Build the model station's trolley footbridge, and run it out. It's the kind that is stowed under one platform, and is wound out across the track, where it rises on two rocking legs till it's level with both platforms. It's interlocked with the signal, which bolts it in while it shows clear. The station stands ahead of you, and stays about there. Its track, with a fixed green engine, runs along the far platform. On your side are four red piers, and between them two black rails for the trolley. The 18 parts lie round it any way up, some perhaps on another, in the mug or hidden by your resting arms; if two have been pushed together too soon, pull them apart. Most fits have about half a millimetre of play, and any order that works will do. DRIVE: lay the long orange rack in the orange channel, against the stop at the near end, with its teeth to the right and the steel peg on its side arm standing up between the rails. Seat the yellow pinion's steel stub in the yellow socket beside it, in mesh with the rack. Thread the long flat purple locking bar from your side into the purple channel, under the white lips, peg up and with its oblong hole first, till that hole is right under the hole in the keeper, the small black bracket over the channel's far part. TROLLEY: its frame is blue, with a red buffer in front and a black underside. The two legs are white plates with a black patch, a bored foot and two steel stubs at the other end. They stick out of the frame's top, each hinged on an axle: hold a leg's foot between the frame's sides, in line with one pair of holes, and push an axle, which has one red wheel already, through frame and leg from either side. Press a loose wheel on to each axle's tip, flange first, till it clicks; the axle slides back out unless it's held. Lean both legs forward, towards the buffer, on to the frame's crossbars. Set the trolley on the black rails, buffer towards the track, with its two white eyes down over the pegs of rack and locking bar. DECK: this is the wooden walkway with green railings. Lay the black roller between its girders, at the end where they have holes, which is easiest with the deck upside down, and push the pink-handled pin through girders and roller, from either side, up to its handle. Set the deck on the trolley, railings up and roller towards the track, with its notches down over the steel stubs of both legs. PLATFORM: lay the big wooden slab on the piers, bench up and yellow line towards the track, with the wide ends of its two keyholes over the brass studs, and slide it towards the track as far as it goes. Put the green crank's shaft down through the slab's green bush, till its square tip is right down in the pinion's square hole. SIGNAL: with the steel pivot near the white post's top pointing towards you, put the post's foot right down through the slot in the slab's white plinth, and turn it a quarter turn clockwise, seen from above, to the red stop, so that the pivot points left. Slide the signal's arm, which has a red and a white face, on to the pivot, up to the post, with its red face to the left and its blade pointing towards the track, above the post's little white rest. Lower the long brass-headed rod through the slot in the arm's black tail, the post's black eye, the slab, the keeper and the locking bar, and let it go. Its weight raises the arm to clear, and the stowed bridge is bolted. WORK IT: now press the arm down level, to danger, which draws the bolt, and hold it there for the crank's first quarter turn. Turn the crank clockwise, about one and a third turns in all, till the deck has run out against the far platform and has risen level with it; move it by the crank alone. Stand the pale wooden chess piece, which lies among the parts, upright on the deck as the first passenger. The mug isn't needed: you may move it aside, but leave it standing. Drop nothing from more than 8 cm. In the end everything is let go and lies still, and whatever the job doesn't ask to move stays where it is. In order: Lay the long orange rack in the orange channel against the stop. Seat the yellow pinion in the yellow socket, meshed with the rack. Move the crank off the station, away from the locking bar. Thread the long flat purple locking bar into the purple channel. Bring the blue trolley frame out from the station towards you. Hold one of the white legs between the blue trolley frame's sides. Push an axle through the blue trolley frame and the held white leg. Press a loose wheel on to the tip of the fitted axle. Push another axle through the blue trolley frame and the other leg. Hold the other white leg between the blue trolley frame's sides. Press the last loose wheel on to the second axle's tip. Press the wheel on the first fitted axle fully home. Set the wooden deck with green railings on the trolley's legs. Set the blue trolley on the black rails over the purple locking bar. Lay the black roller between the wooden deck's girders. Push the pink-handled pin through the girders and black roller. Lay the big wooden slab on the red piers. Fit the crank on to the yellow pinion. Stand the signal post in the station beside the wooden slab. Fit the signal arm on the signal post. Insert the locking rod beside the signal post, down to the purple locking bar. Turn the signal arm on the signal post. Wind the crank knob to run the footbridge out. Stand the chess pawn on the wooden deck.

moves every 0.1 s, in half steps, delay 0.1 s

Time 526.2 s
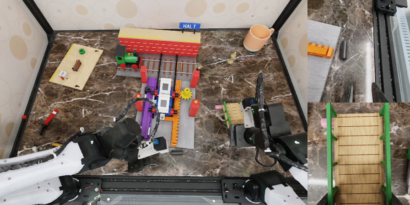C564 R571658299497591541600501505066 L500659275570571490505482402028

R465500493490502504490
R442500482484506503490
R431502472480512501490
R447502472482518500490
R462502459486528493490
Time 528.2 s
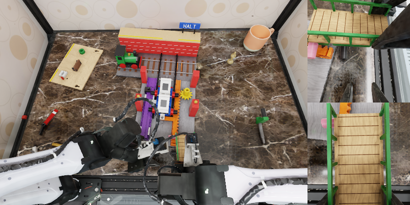C564 R523658266498592538600502500066 L500659275570571490504482402028

R503506442517512496490
R511506448512512492490
R519502473511510491490
R521504479508506491490
R520504480506500489490
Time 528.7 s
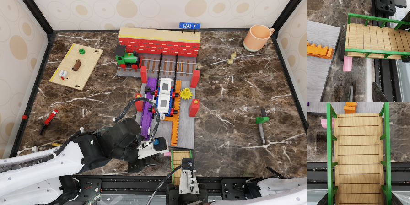C564 R519660254496591541600505498066 L500659275570571490504482402028

R519506476505496488490
R516508476504496486490
R515512490505498488490
R514514501505500488490
R512516508505500490490
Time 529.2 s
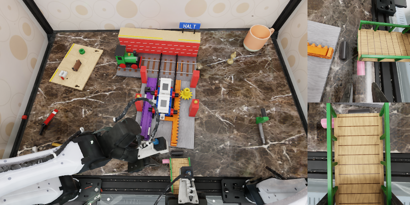C564 R518661249496592540600504501066 L500659275570571490504482402028

R509518508505498490490
R509520511505498490490
R512522511506498489490
R516520512508498488490
R522516513508498488490
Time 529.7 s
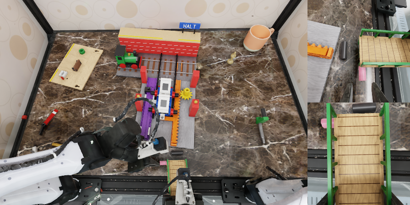C564 R516663248494592539600506501066 L500659275570571490504482402028

R524512516508498485490
R527510516508498485490
R527510516508498485490
R527510516508498485490
R527510516508498485490
R527510516508498485490
R527510516508500485490
R527508516508500488490
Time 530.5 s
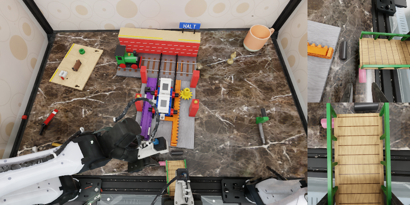C564 R516664248495592539600505502066 L500659275570571490504482402028

R523504514506500489490
R520502511506500492490
R516500510506500492490
R516500510506500492490
R516500510506500492490
R516500510506500492490
R516500510505500493490
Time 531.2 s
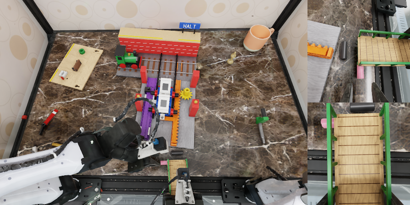C564 R517665249497592540600503502066 L500659275570571490504482402028

R514498509506500495490
R509498508
R507498508
R505498506
R505498506
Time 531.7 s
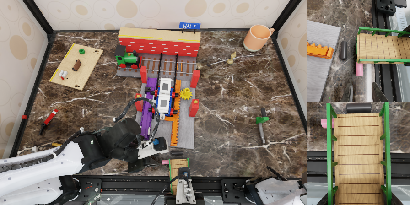C564 R518665249499591541600501502066 L500660275570571490504482402028

R505498506
R505500506
R504498507
R504498507
R504498507 L503504500
R505498506 L506506500
R505498506 L511514501499498498500
R504500505 L517518501499498496500
R502500506 L524520500
R502500506 L528514502499498493500
R502500506 L527506500502500493500
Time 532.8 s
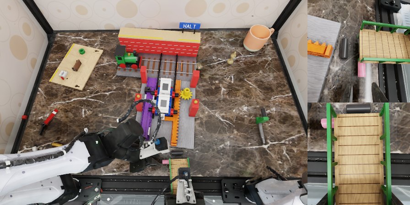C564 R518665249499591541600501502066 L501665276569571490505480402028

R504500505 L524502500502500493500
R504500505 L523502499503500495500
R504500505 L521506497
R504500505 L519506497
R503500503 L517504498
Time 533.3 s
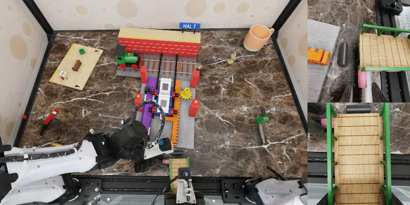C564 R519665249499591542600500502066 L504666276571570489504480402028

L516504500
L513502499
L510500502
L507498502
L506498500
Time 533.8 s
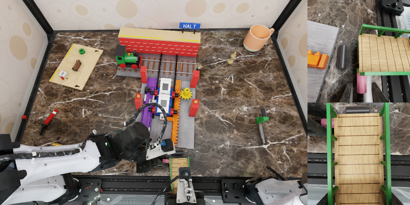C564 R519665250499591542600500502066 L506667276571569489504480402028

L506498500
L506500500
L506500500
L504500499
L504498499
L504498499
L504498499
L504498499
L504498499
L504498499
L504498502
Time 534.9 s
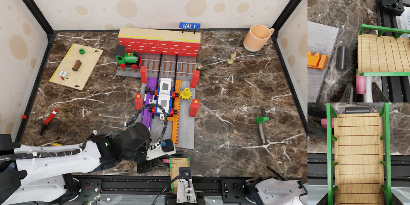C564 R519665250499591542600500502066 L506667275571569490505481402028

L503498503
L503498503
hold
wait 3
L501498502499500498471
L501498502499500498471
